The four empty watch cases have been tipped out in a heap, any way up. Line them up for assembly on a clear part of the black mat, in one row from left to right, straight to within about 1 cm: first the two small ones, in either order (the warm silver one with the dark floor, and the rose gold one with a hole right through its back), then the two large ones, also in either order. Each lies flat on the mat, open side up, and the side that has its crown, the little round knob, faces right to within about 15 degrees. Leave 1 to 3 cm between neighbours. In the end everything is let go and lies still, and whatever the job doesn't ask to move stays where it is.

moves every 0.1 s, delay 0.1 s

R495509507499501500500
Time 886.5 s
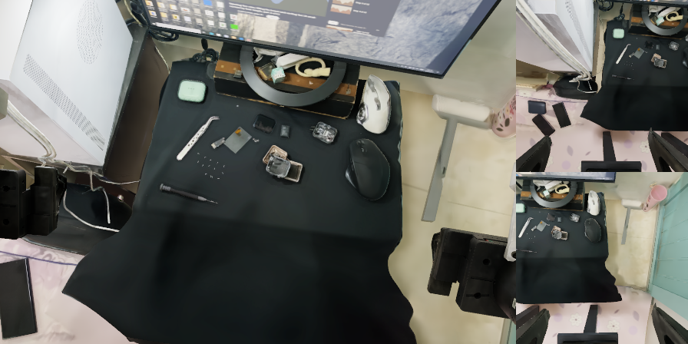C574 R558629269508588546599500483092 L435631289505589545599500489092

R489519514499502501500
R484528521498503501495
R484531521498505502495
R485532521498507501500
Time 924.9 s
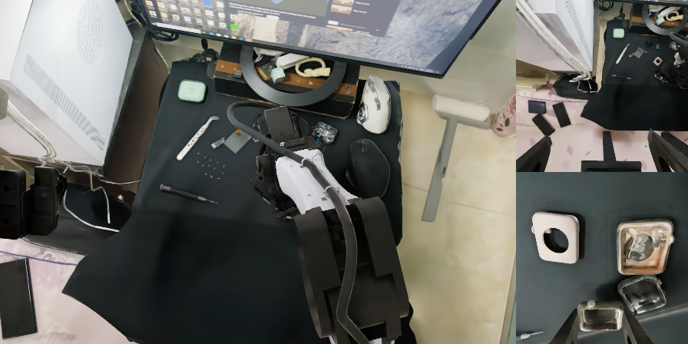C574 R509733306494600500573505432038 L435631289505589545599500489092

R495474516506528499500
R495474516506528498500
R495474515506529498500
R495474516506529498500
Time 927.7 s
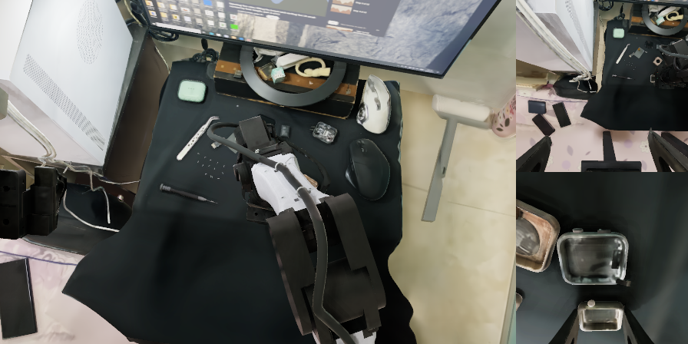C574 R505737303501600498485498401038 L435631289505589545599500489092

R500499503
hold
hold
hold
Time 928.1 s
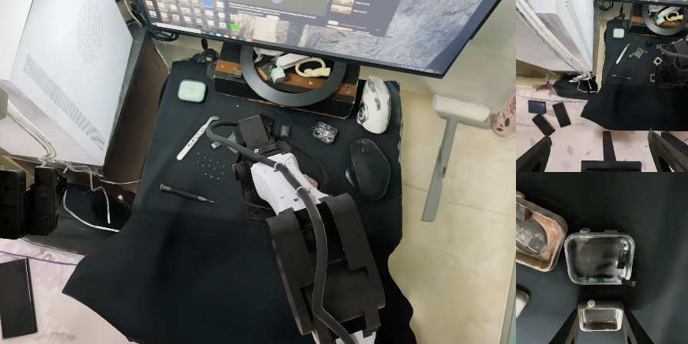C574 R505737304502600499485499401038 L435631289505589545599500489092

hold
R500500500500500500517
R500500500500500500517
R499499500500500500510
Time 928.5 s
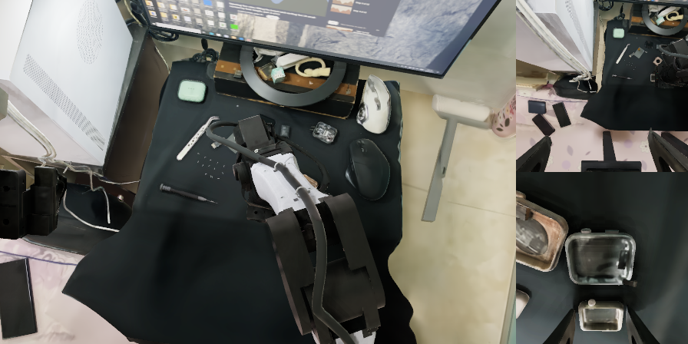C574 R506738304502600499485499401053 L435631289505589545599500489092

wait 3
R499493504502500501500
R498487507503499501500
R496476512506499502500
R495465518509500503500
R498459521510494503500
R502456523510487503500
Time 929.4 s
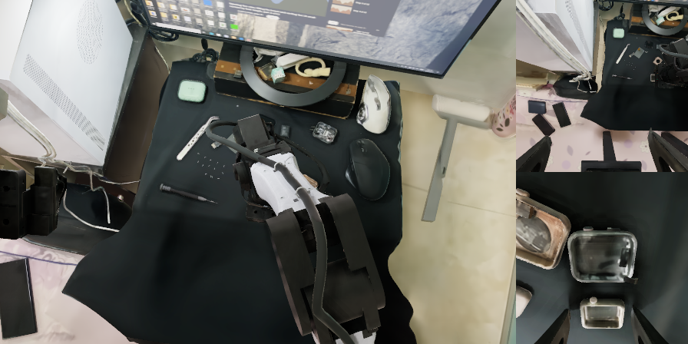C574 R505735306502600502485502401053 L435631289505589545599500489092

R508463519508481501500
R511472514505476500500
R517478511503474499500
R520480510502473499500
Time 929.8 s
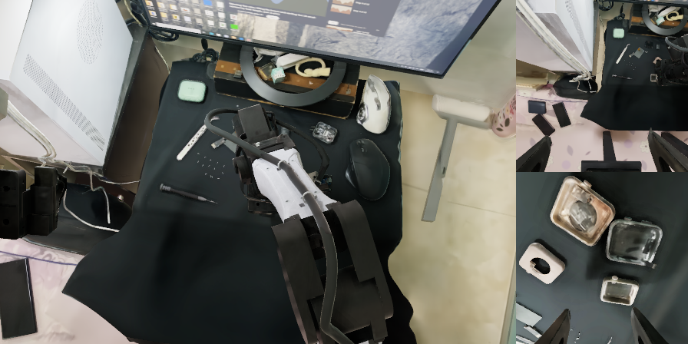C574 R505730309500600506502506400053 L435631289505589545599500489092

R520482510502473499505
R519483509502472500505
R518485509502472500500
R518486508501471500500
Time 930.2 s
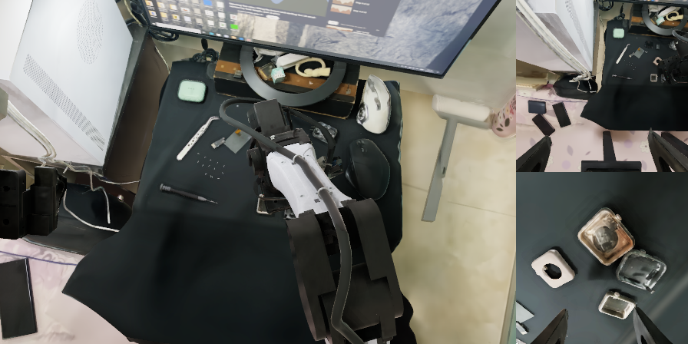C574 R511730310501600505529504405057 L435631289505589545599500489092

R518488508501471500500
R517491507501471500500
R518495506501472500500
R518497506500472500500
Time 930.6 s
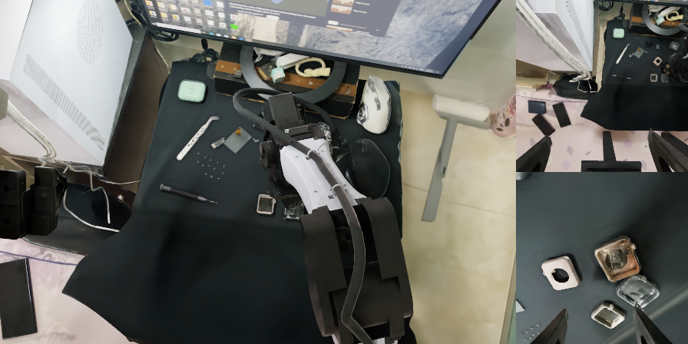C574 R515729312501600505551504414057 L435631289505589545599500489092

R517500505500473500500
R514502505500476501500
R513506501499479501500
R509506500498485501500
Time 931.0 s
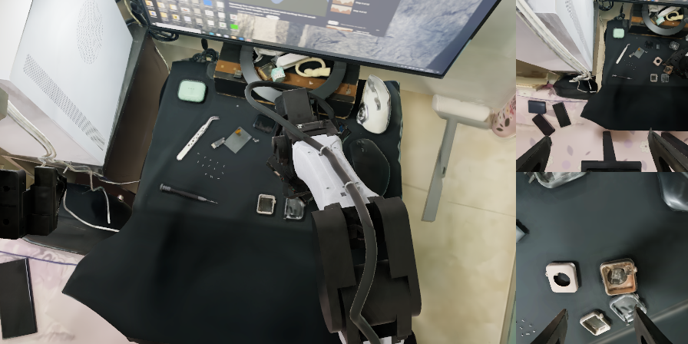C574 R519729314501600506571503430057 L435631289505589545599500489092

R508505501499487501500
R508505503500487502500
R510506503500487502500
R510506503500489502500
